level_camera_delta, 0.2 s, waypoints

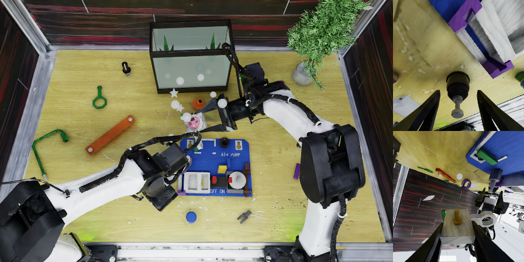R 23 709 354, -91 38 -16, 29 32 -90, 48. L -105 821 172, -1 100 -1, 72 0 -69, 63. Camera 857, 1 91 42, 100 -1 0

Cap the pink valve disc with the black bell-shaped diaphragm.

R500501499499501500489 L502514504500500499501
